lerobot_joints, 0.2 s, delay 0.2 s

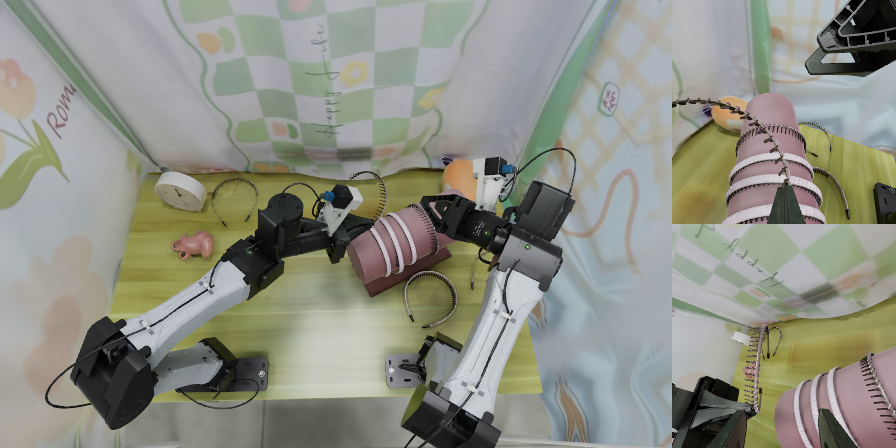R joints -31 57 68 -65 -60 -1, 246 -209 325, 70 59 -41, 18 -69 -70, 47. L joints -42 70 46 9 30 -1, 235 -92 272, 30 -93 -23, -93 -33 14, 1. Camera -111 -38 954, 46 1 -89, -2 -100 -2
{"right_j1.pos": -31.1, "right_j2.pos": 57.2, "right_j3.pos": 67.6, "right_j4.pos": -64.7, "right_j5.pos": -59.8, "right_j6.pos": -0.6, "right_grip.pos": 51, "left_j1.pos": -41.5, "left_j2.pos": 70.0, "left_j3.pos": 45.8, "left_j4.pos": 8.8, "left_j5.pos": 29.7, "left_j6.pos": -0.8, "left_grip.pos": 1}

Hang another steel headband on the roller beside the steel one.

{"right_j1.pos": -31.2, "right_j2.pos": 57.2, "right_j3.pos": 67.6, "right_j4.pos": -64.7, "right_j5.pos": -59.8, "right_j6.pos": -0.6, "right_grip.pos": 52, "left_j1.pos": -42.3, "left_j2.pos": 69.1, "left_j3.pos": 47.6, "left_j4.pos": 10.0, "left_j5.pos": 29.7, "left_j6.pos": -0.8, "left_grip.pos": 0}
